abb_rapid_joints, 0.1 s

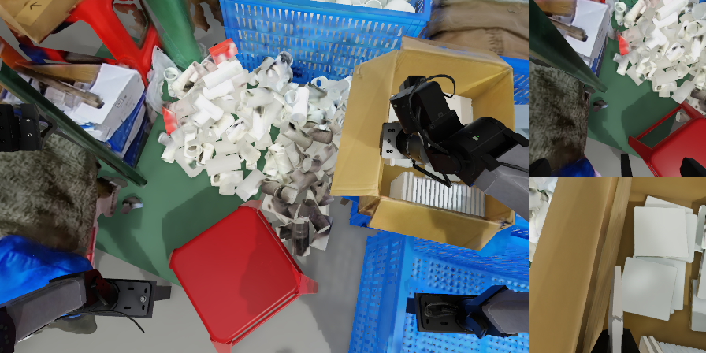R joints 35 92 78 -49 18 29, 346 -216 163, 52 1 -86, 2 -100 1, 9. L joints 13 76 99 -83 7 11, 277 447 311, 50 0 -87, 2 -100 1, 92. Camera 46 27 794, 31 3 -95, 4 -100 -2
T_ROB_R: MoveAbsJ [34.7,92.1,78.0,-48.6,17.6,29.1], vmax, fine, tool0;
T_ROB_R: g_MoveTo 8.7;
T_ROB_L: MoveAbsJ [13.4,75.9,99.2,-83.3,7.4,10.5], vmax, fine, tool0;
T_ROB_L: g_MoveTo 92.0;

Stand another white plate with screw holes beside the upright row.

T_ROB_R: MoveAbsJ [33.5,90.9,75.9,-57.0,11.9,38.0], vmax, fine, tool0;
T_ROB_R: g_MoveTo 0.0;
